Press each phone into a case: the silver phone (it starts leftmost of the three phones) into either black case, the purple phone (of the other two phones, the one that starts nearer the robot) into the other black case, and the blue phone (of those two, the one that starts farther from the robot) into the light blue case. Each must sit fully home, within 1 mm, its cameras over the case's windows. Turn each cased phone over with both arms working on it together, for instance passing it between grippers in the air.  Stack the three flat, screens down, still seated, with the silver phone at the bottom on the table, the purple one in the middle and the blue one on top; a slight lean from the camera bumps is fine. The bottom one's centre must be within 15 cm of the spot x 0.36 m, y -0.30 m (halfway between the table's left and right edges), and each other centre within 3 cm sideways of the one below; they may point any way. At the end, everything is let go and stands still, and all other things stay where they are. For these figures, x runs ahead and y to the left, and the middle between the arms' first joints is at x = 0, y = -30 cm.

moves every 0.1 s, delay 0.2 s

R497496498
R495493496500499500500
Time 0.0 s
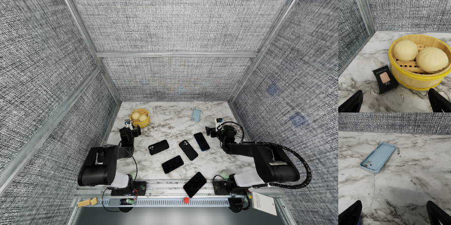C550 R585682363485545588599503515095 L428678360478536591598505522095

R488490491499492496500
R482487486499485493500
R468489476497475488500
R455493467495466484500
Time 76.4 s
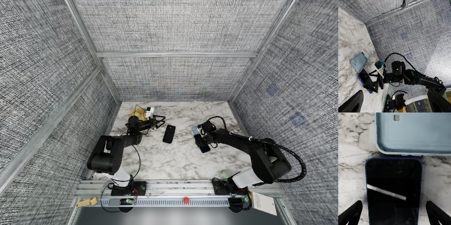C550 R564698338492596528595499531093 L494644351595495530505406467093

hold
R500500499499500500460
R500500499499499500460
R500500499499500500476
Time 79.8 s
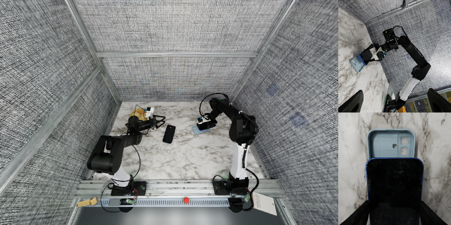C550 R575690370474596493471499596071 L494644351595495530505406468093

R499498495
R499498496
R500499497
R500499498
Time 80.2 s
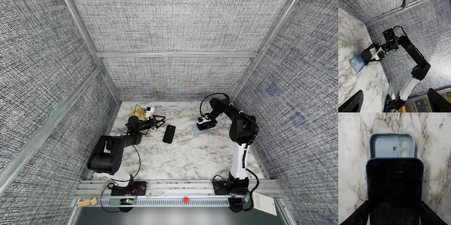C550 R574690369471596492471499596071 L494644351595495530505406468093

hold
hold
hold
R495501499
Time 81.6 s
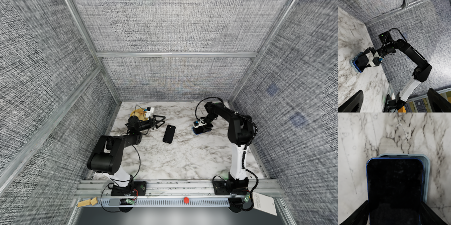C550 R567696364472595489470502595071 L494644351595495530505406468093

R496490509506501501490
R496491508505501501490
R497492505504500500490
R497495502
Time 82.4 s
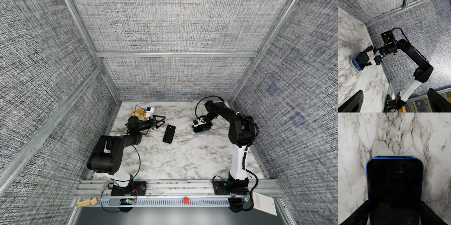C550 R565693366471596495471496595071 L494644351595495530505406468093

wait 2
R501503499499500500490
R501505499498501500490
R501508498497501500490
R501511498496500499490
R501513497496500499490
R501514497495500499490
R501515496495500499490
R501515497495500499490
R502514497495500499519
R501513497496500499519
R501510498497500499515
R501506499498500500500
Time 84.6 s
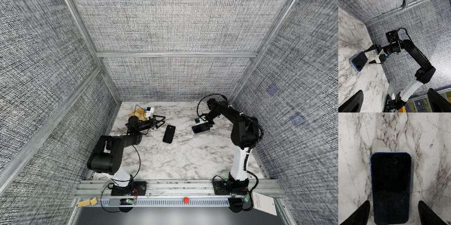C550 R568687368470595501472490595049 L494644351595495530505406468093

R505511503499499499500
R505516502497499498500
R505522500495499498500
R506529499493499498500
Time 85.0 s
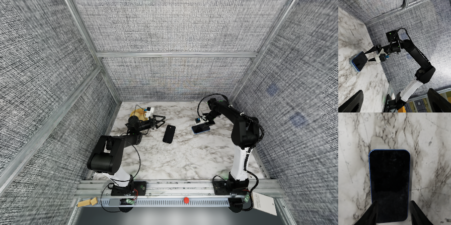C550 R568687368470595502471489595047 L494644351595495530505406468093

R506535496491499497500
R507539495490499497500
R509539493490499496500
R510538491490499495500
R512540489490499494500
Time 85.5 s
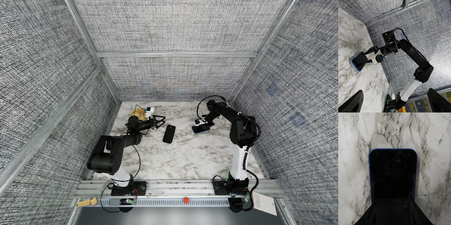C550 R568693367471596496471495596047 L494644351595495530505406468093

R513542486489499493500
R514545484488499493500
R515548482487499492500
R515546482487499493500
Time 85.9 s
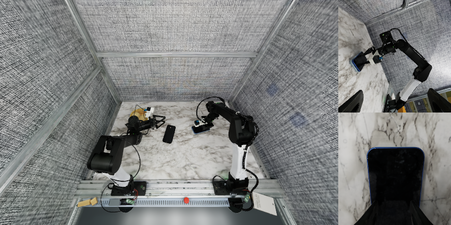C550 R568696367472596494471498596047 L494644351595495530505406468093

R514544483488499493500
R514544483488499493500
R514543483488499493500
R511529490492499495500
R507514498497499497500
R505495503502499499500
R503476509508499500500
R503469510510499500500
R503465510511499500500
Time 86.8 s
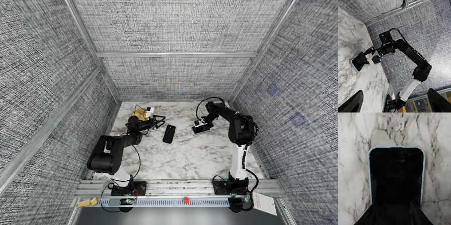C550 R568693367471596496471495596047 L494644351595495530505406468093

R504484507506499500540
R504504503500500499540
R504514502497500499529
R504514502497500499508
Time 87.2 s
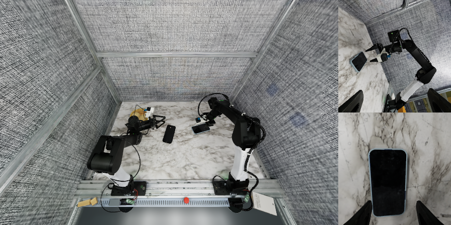C550 R568685369470595504471487595086 L494644351595495530505406468093

R504514502497499499500
R504514502497499499500
R504514502497500499500
R504513501
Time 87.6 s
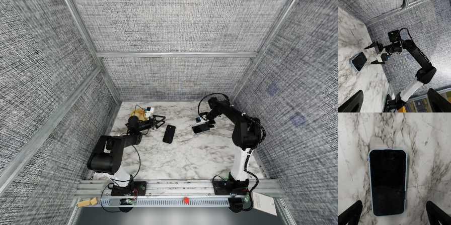C550 R568685369470595504471487595093 L494644351595495530505406468093

R504509501
R504504502
R502500502
hold
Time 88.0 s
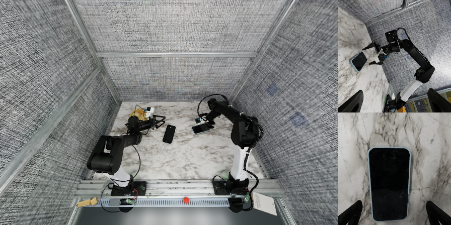C550 R569689369471596501471490595093 L494644351595495530505406468093

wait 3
R501503500
R501506501499500499500
R501515499497500499500
R502522498495500498500
R502524497494500498500
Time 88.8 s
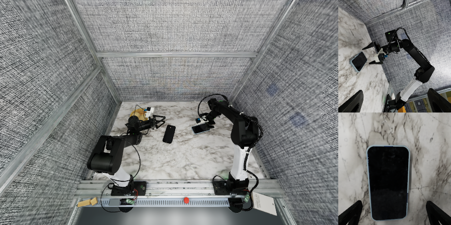C550 R569690369471596500471491595093 L494644351595495530505406468093

R501523497495500499500
R501516498497500499500
R500510499498500499500
R500505499
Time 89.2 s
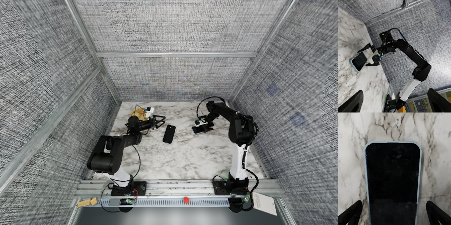C550 R569697368472596494471497596093 L494644351595495530505406468093

R500504499
R500502499
hold
hold
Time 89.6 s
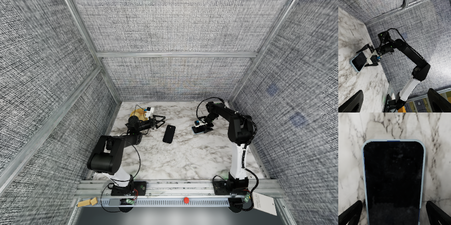C550 R569698368472596493471498596093 L494644351595495530505406468093

R500501499500500500460
R500501499500500500460
R500501500500500500476
R500501500500500500478
R500501500500500500478
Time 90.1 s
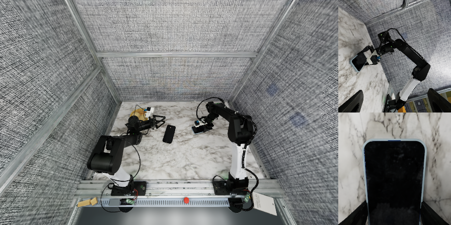C550 R570698368473596493471498596074 L494644351595495530505406468093

R500501500500500500478
R499496500
R499490499
R496476498501503501490
R493461497502506502490
R486449495504518507490
R480437495509529512490
R470432492510537519490
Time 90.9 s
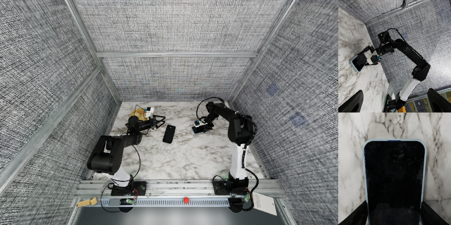C550 R570694366472596495479499598074 L494644351595495530505406468093

R460435492509540525490
R452442496507539531490
R447447497505538534490
R443448496502536538490
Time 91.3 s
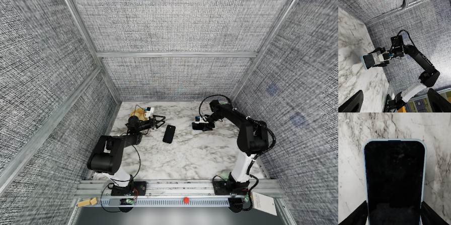C550 R563681361462592512512493599074 L494644351595495530505406468093

R440444496501534541490
R436441496499530545490
R435439496497527547490
R433438495494522549490
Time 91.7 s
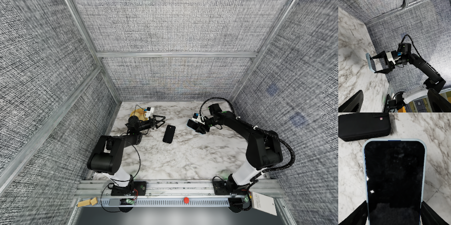C550 R549674355445580525547505588074 L494644351595495530505406468093

R433437494492519550490
R434435493490514551490
R435433491488510551490
R437430491486504551490
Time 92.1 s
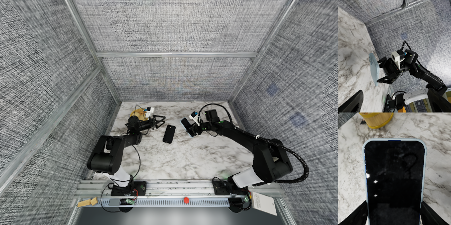C550 R532669349427561530560537570074 L494644351595495530505406468093

R439428490485500550490
R444431489483495548490 L499500500500498500500
R449438487481491546490 L498500501499496499500
R458444486480487541490 L487500506497490498500
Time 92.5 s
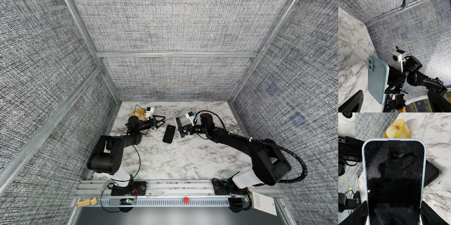C550 R516662345410536526545574551074 L494644351595495530505405468093

R465445485482484537490 L477497512496484497500
R474445485487483532490 L476494513496481496500
R480445486492483528490 L478492513495480496500
R485445488499486523490 L489494508496485496500
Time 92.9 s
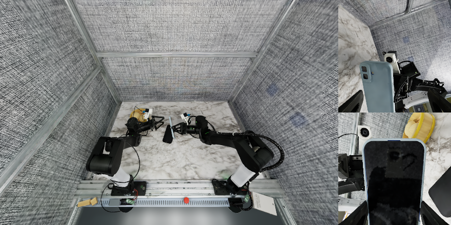C550 R505660343402515513518596523074 L490646353592495540507404472093

R488446490505489519490 L496496505497489497500
R492450491510492515490 L499499505497493498500
R494456492512494512490 L500499503497495499500
R496462494513496510490 L500498502498497499500
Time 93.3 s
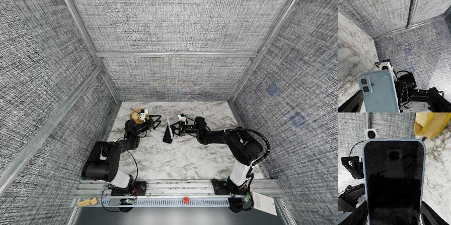C550 R501656341400504504504599511074 L487645354586494551508404475093

R496466495513497509490 L501498501
R497467496513497508490
R497467496514497508490
R497470497513498508490
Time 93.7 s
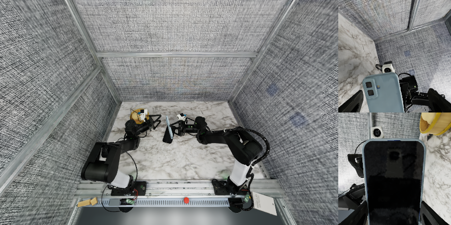C550 R501653341400501502501599512074 L487644354585494553508403476093

R499475497511499506490
R500482498508500505490
R501487498505500503490
R501490500504501502490
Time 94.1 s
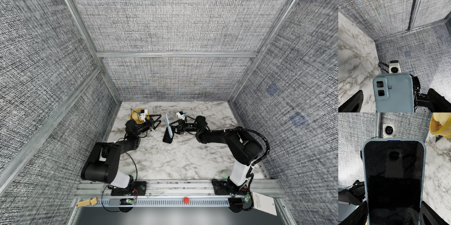C550 R500649340400497499497598519074 L487644355584494553508403477093

R501492500
R501494500
R501497500
R500500501
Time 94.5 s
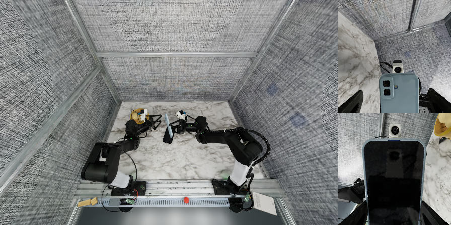C550 R500646340400495499495597522074 L487644355584494553508403477093

R500502502
R500502502
R500502502
R500502502
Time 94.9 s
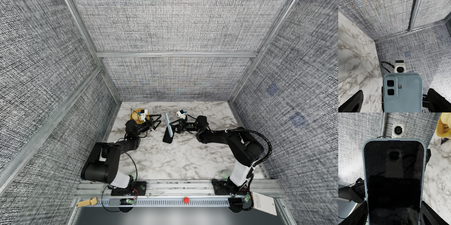C550 R500646340400495499495597523074 L487644355584494553508403477093

R500502502
R500502502
R500502501
R500502501
R500502501
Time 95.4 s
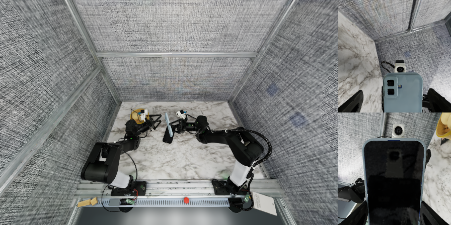C550 R500646340400495499495597523074 L487644355584494553508403477093

hold
hold
hold
L503500498500502500500
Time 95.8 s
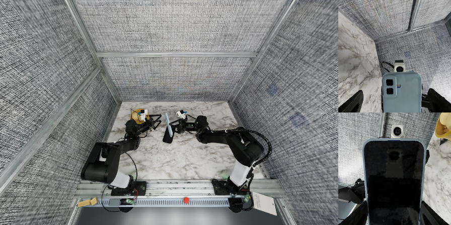C550 R500646340400495500495597522074 L488644354584494553508403477093

L506500496500504500500
L517499490500506500500
L526498485500507500500
L528498484500507499500
L523499486499506499500
L512500494499503500500
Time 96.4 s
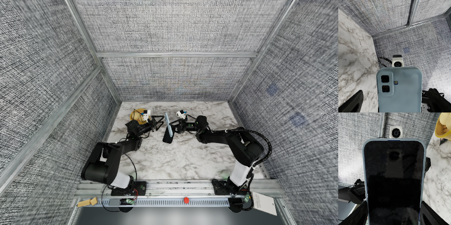C550 R500646340400495500495597522074 L495644350589494546506403476093

L506500498499502500500
L502499501
L501499502
L501499502
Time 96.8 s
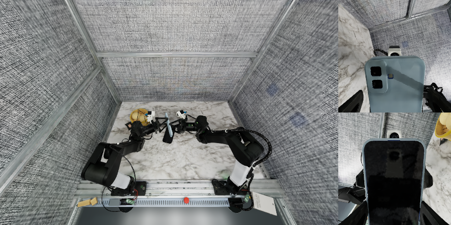C550 R500646340400495500495597522074 L498644348590494543505403477093

L501499502
L500498502
L500498502
L500498502
L500498502
L500497502
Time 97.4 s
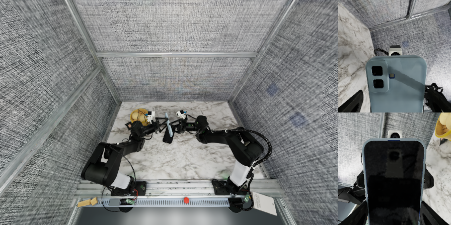C550 R500646340400495500495597522074 L499644348590495543505403477094

L500497502
L500498501
hold
hold
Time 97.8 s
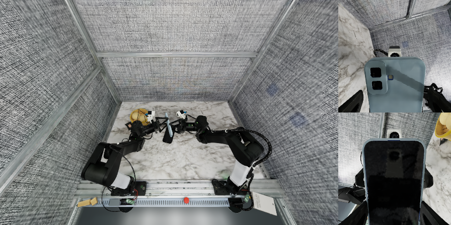C550 R500646340400495500495597522074 L499644348590494543505403477094

hold
L500501500500500500460
L500501500500500500460
L500501500500500500476
L500500500501500500478
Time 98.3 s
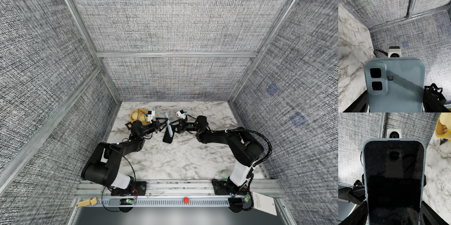C550 R500646340400495500495597523074 L499644348590494543505403477074

L500500500501500500478
L500500500501500500478
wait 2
R500501500500500500521
R500501500500500500521
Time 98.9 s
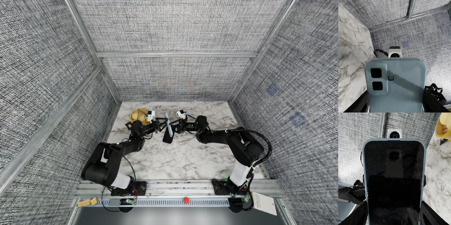C550 R500646340400495500495597523074 L499644348590494543505403477074

R500501500500500500517
R500502500
R500502500 L500498500
R500503500
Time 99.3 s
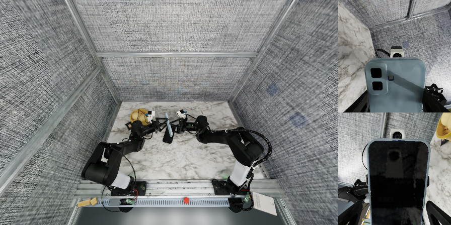C550 R500646340400495500495597524093 L499644348590495543505403478074

R504502501 L495499498
R509502503 L489500497
R521502507 L485505497499498502490
R533502511 L481510497497495505490
R549502520498504500500 L485514499494492512490
R558503524498508499500 L490517500492490517490
R561504528498511499500 L495526504489489525490
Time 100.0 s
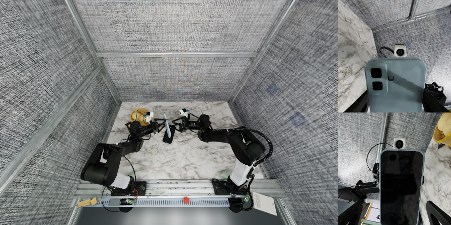C550 R508645346400494504495597525093 L495646347590499545509403479074

R560501530498512500500 L498534509487488531490
R558500533499513500500 L504543510486490538490
R556502535498513500500 L504550509485492544490
R551503536498514500500 L503554506485496548490
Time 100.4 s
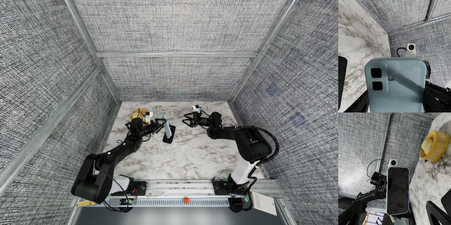C550 R529645359402494521499597525093 L496652350582523553534407489074

R547504538498515500500 L501558506485500550490
R537508534496515500500 L498560502485504551490
R531511531495516500500 L495557498486507551490
R521513523495514500500 L493551495487511550490
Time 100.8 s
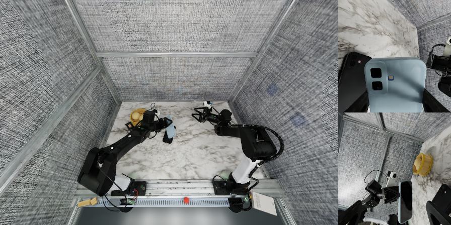C550 R546643371408493538503596527093 L502666355560565547574433497074

R514512517495511500500 L491545493487514549490
R509511512496508500500 L488540491487516547490
R507511508496505499500 L484537488487517544490
R505511506496504499500 L480532484487516539490
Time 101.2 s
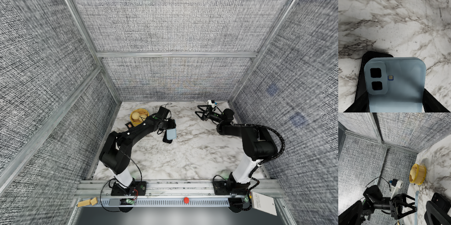C550 R549644374411493546505596526093 L506677358537586535593464491074

R505511504496503499500 L478527482487514534490
R504509504496502500500 L478520482489509525490
R504509503496502500500 L479516483492506519490
R504508502497501500500 L480510484493503513490
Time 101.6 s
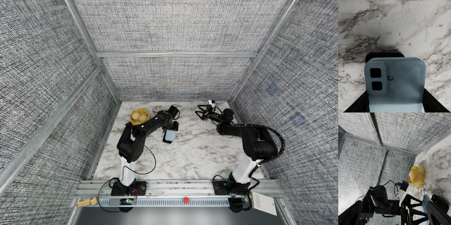C550 R549644375412493548506597525093 L506685358515596525597490478074

R503508502497501500500 L483506487494501510490
R501506501 L485505487494500509490
R500506500 L486505487495500508490
R499505499 L486504488495500508490
